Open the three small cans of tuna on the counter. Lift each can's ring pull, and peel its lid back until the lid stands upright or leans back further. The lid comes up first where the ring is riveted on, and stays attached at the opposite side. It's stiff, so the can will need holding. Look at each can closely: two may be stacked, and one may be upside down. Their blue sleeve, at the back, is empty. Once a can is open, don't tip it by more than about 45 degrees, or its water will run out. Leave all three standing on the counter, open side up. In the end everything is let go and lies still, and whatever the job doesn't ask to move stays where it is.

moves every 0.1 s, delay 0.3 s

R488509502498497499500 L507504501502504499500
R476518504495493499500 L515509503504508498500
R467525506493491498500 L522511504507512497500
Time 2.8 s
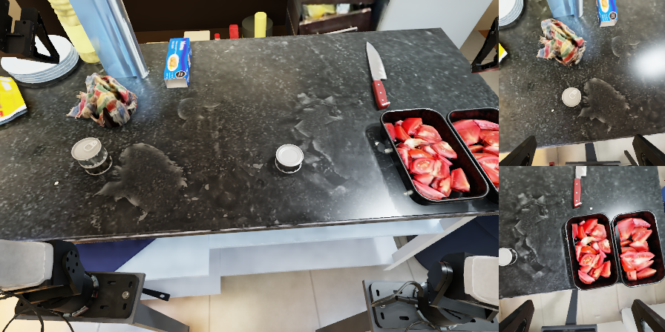C556 R593562334505589545600498492095 L415563342502589546600500497094

R475518505495494498500 L520503506509511497500
R477518506496495498500 L520500508512512496500
R476521507495495498500 L522500511512513496500
R469526507493493497500 L526505510512516495500
R476520506495495498500 L522500510511513496500
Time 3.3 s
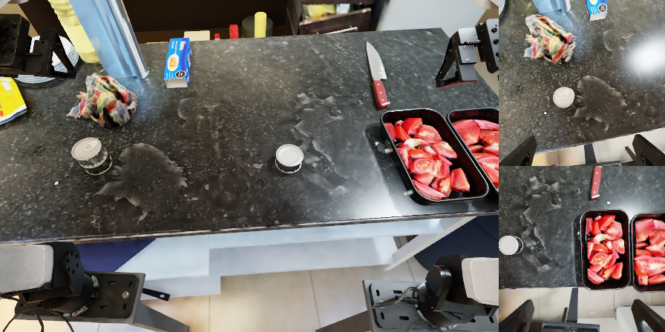C556 R582570336501592539600497504095 L420569341508588547599497489094

R477520506495495498500 L522500510512513496500
R476521506495495498500 L523499511513514496500
R469526507493492497500 L527503510513516495500
R475522506494494498500 L522499509511513496500
R476521506494495497500 L523498510512513495500
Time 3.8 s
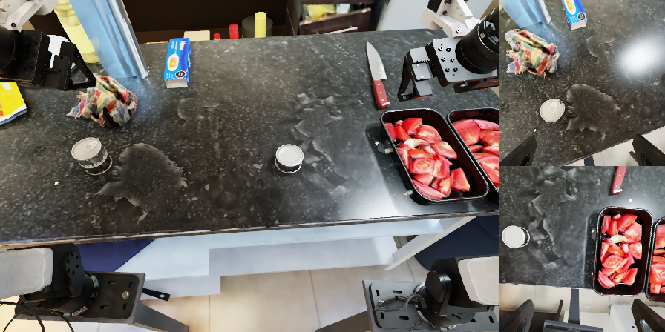C556 R570578338499595532599495516095 L427574342519584551596494474094

R475521505495494497500 L524498510513514495500
R468526505494492497500 L527502509513516495500
R476522504494494498500 L522499508511513495500
R476522505494494498500 L523497509512514495500
R474522505494494497500 L524498509513514495500
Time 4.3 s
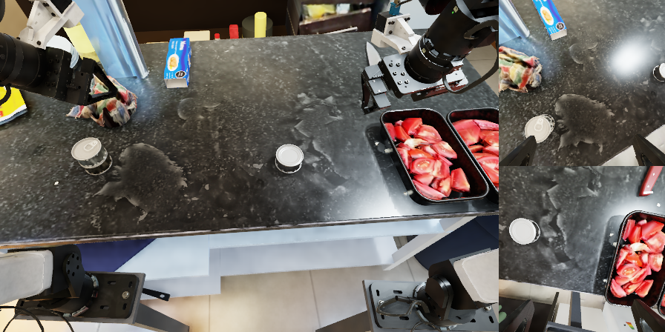C556 R558588341498597524595494529095 L435579344531579553591492460094

R467525505493491497500 L528501508513516495500
R474518504495493498500 L523498507512513495500
R474515506496494498500 L523496508513514495500
R471514508496493499500 L525496509514514494500
R464519508494491498500 L529499508514516494500
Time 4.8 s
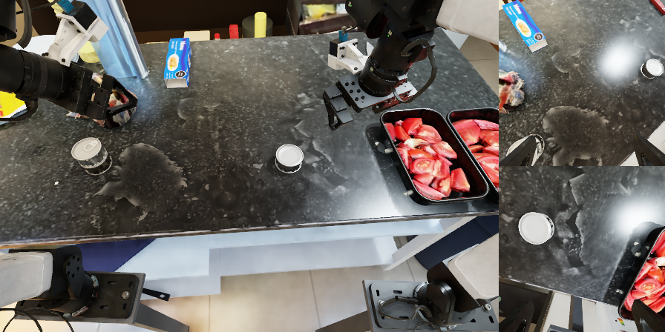C556 R546599342500599514591495540095 L442584345542574553584491447094

R473517505494493499500 L524496507512514495500
R474518503494492498500 L523495508513514495500
R474516504495492499500 L524497508513514494500
R470517504494491499500 L526502506512515494500
R473518501493491499500 L524501506510514495500
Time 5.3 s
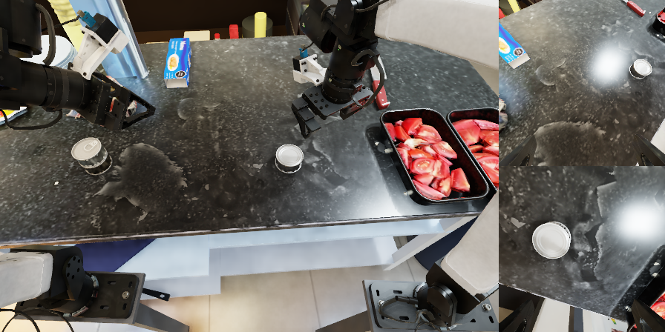C556 R536607346501600509587495548095 L449586346552566553576492435094

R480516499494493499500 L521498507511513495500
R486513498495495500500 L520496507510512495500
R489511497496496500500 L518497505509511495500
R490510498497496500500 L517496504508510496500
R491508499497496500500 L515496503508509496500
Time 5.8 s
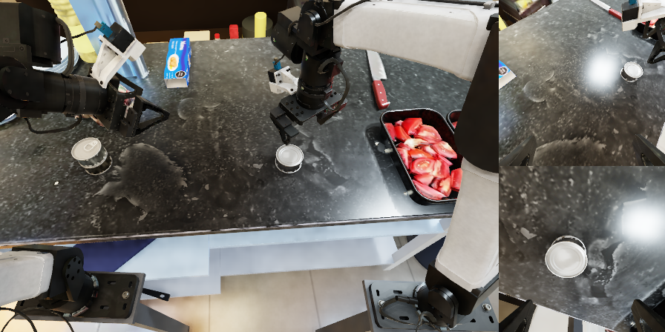C556 R527614348503600503583496556095 L456590348562560551567494426094

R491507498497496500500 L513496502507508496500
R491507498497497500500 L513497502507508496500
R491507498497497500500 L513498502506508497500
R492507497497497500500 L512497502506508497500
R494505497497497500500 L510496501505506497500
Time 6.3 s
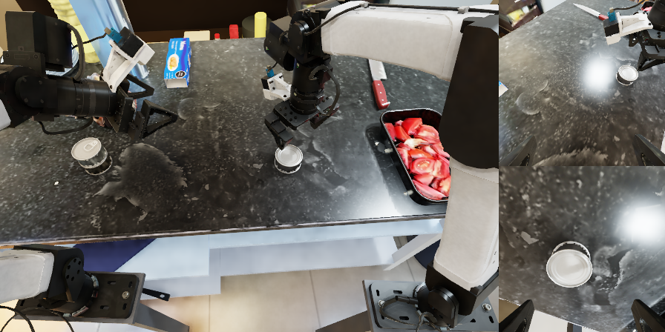C556 R525618349503600502581496558095 L459592349567556549561496421094

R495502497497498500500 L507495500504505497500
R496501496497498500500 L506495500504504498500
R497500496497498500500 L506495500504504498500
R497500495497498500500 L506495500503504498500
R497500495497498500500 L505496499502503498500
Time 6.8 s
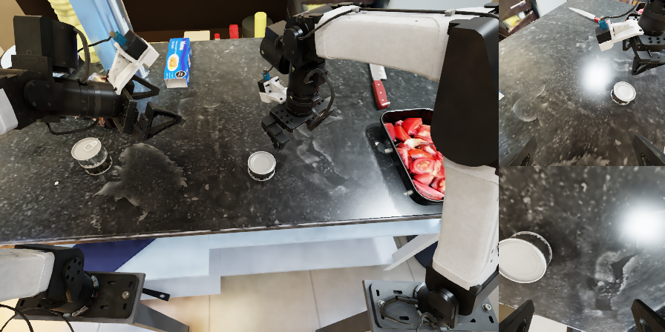C556 R524620349503600502581497559095 L461592349569555548558498419094

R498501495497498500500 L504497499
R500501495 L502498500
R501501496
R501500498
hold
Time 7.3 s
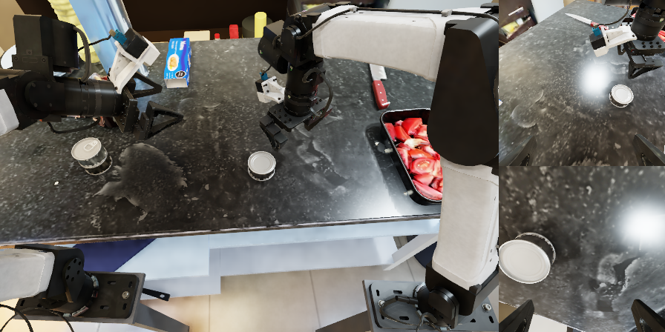C556 R523620349502600500580498561095 L463591349571552547556499417094

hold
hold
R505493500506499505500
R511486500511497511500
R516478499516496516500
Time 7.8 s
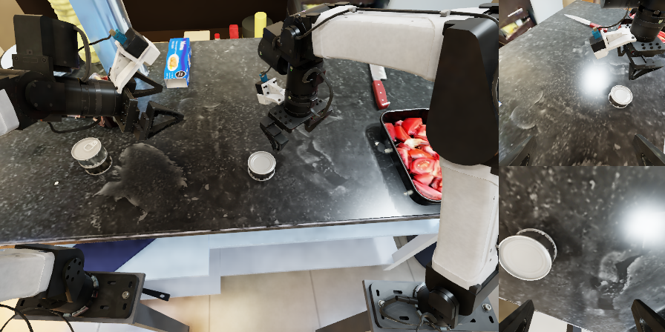C556 R523620348503600499579499561095 L463591349572552547556499417094

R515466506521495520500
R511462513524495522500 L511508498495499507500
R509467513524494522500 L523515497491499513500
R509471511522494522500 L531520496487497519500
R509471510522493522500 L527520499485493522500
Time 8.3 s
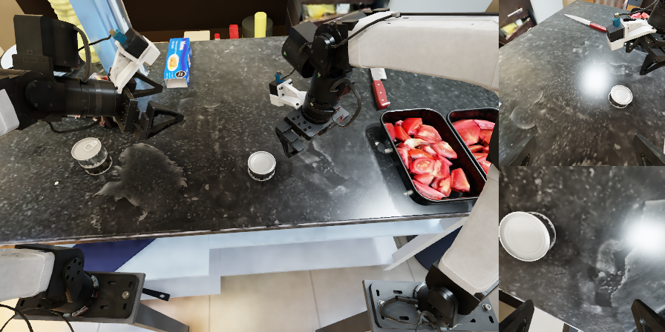C556 R530615344489599511577502564095 L464591349571553546555499416094

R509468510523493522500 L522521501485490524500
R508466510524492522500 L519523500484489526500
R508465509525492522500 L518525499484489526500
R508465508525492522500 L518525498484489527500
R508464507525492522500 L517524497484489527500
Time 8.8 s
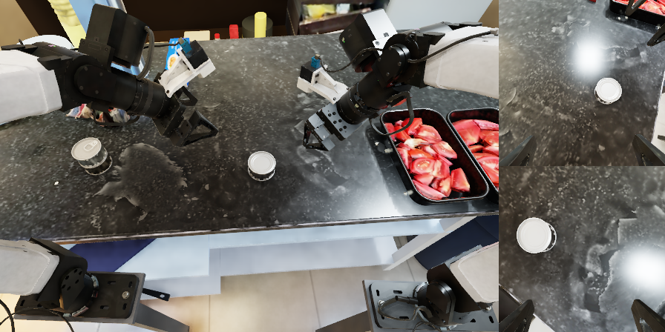C556 R537607344465589529572505569095 L481599345558575532551498414094

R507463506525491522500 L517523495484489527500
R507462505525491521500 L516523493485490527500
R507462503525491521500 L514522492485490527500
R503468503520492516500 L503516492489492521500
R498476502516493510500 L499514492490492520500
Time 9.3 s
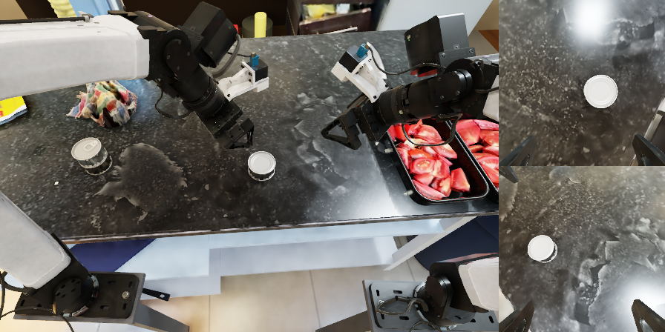C556 R543599345444569545568506573095 L496609345532593518555497416094

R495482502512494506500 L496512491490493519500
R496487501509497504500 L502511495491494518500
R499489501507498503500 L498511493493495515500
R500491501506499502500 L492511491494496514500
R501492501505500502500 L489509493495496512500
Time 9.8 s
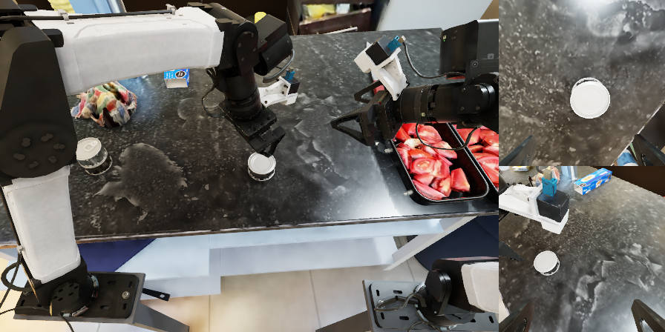C556 R544593345434556550562505578095 L505615344514599507558497419094

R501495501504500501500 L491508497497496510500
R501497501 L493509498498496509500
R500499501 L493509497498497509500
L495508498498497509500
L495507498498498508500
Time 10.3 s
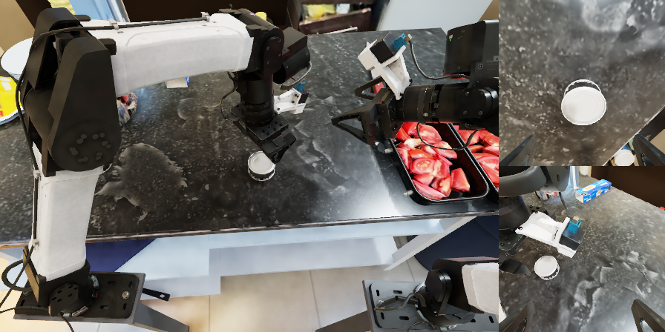C556 R544591345432552552561501579095 L506619342506600501560497420094

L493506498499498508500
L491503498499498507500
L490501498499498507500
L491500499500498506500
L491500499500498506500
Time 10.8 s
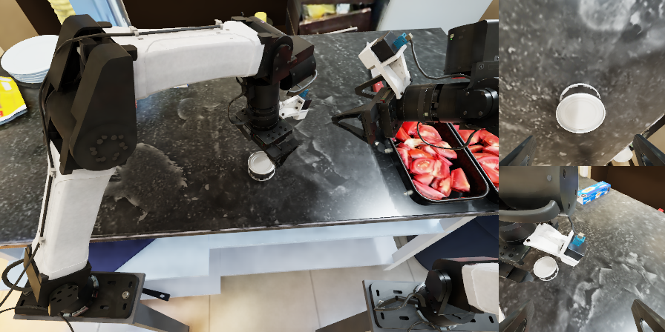C556 R544591346432551552561501579095 L507622341503600499560497420094

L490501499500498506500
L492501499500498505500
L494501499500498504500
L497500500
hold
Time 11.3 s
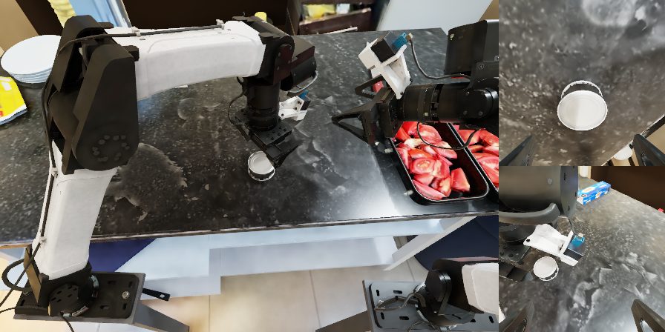C556 R544591346432551552561501579095 L506622341500600499561499421094

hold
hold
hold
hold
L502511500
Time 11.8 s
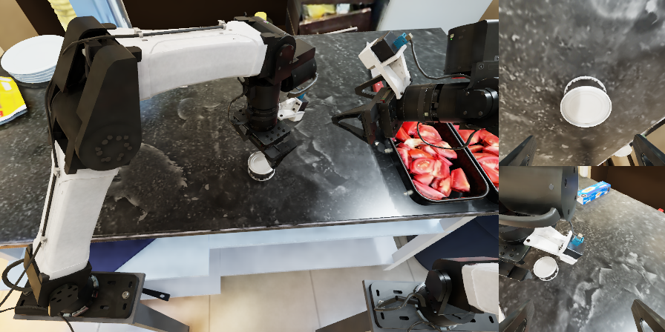C556 R544591346432552552561501579095 L505622341497600499562501422094

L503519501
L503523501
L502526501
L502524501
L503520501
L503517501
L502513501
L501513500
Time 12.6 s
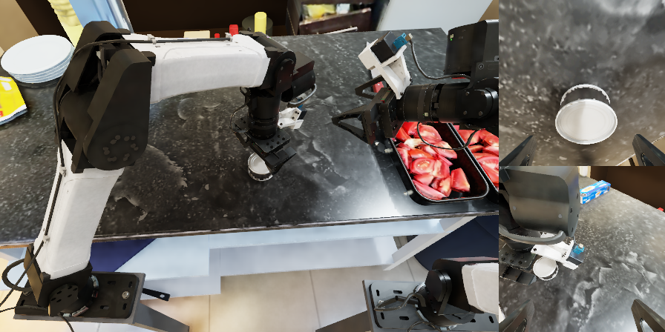C556 R544591346432552552562501579095 L505629341497600499562501422094

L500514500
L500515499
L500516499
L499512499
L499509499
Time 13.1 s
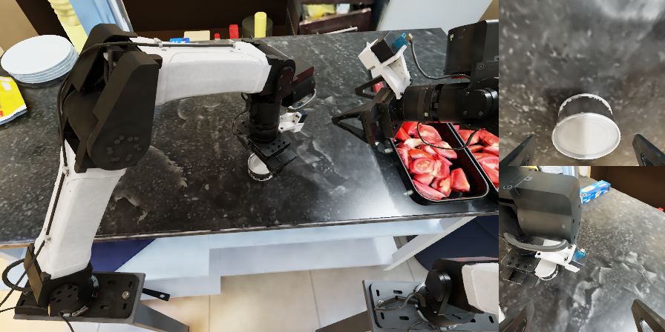C556 R544591346432552552562501579095 L506632342497600499562501422094

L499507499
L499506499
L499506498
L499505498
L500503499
